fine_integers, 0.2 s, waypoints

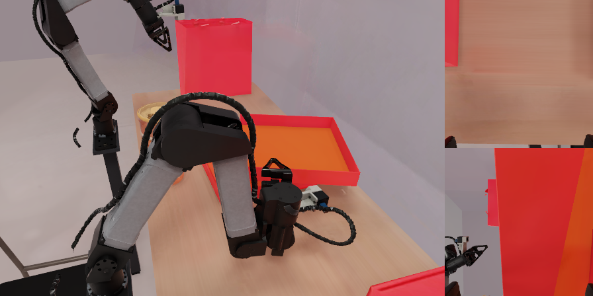R 391 -202 117, 36 93 -1, 1 -1 -100, 92. L 248 374 298, 46 0 -89, 0 -100 0, 92. Camera 92 -737 586, 26 80 -54, 95 -30 1
39089,-20179,11694,-15607,2780,-2966,9205,24803,37389,29789,30499,-66,7507,9214

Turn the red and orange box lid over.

40519,-18190,10290,-15703,3338,-2844,9294,24821,37439,29729,30467,-176,7400,9320
